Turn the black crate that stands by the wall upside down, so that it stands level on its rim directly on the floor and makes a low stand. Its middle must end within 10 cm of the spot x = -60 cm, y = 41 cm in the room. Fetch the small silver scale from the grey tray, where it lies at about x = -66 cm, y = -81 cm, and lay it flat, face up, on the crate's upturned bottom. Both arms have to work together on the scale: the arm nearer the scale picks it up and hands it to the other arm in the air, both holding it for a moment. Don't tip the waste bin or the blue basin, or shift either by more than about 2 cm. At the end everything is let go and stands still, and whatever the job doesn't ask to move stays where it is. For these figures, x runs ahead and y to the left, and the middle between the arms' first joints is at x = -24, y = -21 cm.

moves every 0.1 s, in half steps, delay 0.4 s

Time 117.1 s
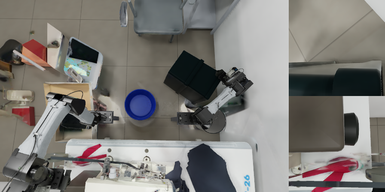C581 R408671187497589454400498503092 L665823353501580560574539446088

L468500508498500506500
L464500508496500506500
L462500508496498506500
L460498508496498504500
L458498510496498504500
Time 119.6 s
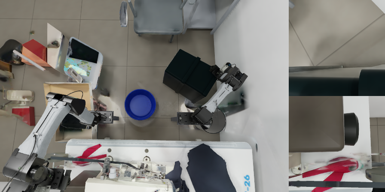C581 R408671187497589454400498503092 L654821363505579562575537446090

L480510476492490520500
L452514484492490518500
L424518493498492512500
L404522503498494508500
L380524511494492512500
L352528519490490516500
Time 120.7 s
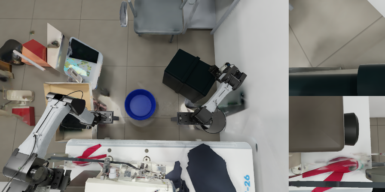C581 R408671187497589454400498503092 L651821364508578562576535445090

L344536507488482524500
L356538499488484526500
L366538493488484526500
L356538497488484524500
L344538501488482524500
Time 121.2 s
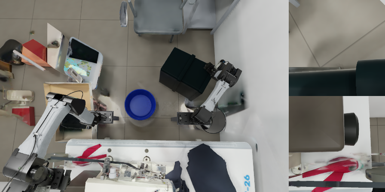C581 R408671187497589454400498503092 L642821369507578562577535447090

L354538495488484524500
L338538499488480524500
L360538489488482524500
L500500500500500500500
L500500500500500500500
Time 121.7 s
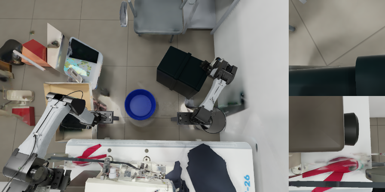C581 R408671187497589454400498503092 L633821374505578562578535449090

L494502500
L492502500
L492502500
L462508504498496504500
L432514508496494506500
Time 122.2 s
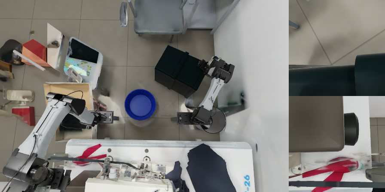C581 R408671187497589454400498503092 L629821376504578562579536450090

L424516507496492508500
L396522509494490510500
L370528507492488514500
L350532507490486518500
L362532499490486520500
L356534495488486522500
L352532495488486522500
L348532493486484522500
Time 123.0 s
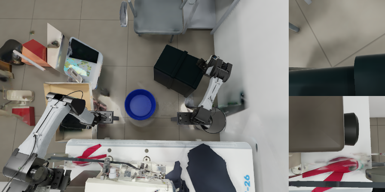C581 R408671187497589454400498503092 L627820378507577563580534450090

L354532491486484522500
L500500500500500500500
L500500500500500500500
L496504494
L490504498
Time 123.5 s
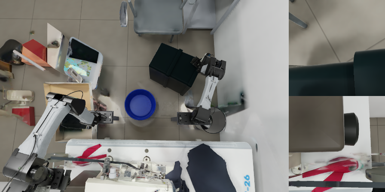C581 R408671187497589454400498503092 L616821382506577563581534451090

L492502496
L492502498
L490500494500494514500
L488498492502490526500
L482496490502486538500
L482492492504484544500
L480488494506484546500
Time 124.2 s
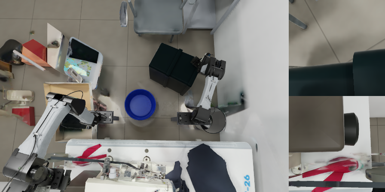C581 R408671187497589454400498503092 L616821383506577564580534451090

L478486496508482546500
L474486496508482548500
L472484496508480548500
L470482496510480550500
L472480494510482550500
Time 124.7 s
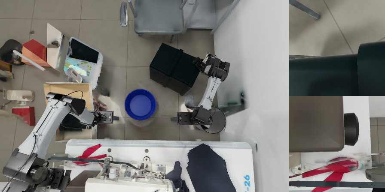C581 R408671187497589454400498503092 L615821381487576563575549456090

L472480494510480548500
L470480492510480548500
L462484494510484536500
L450488496508488524500
L438492498504490516500
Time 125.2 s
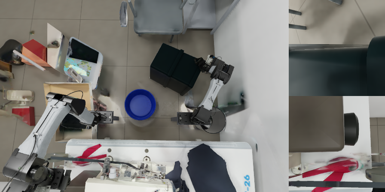C581 R408671187497589454400498503092 L615819380462568563562569462090

L432500496502492512500
L424506491496494514500
L424506491494494514500
L428504494492496512500
L416504495492494514500
